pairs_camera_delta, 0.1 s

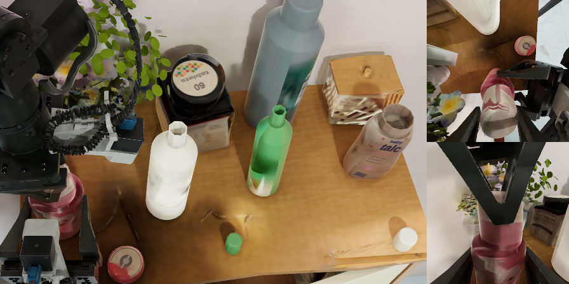R -186 76 742, -1 -94 34, 100 2 9, 61. L -181 37 692, 4 51 86, 8 86 -51, 47. Camera 759, 8 -51 -85

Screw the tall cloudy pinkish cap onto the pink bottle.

R: position x=+2 y=-1 z=+1 rotation rx=-0.1 ry=-0.2 rz=+0.6 grip=-18 | L: position x=-5 y=+3 z=+4 rotation rx=-2.1 ry=+0.2 rz=+3.9 grip=-4
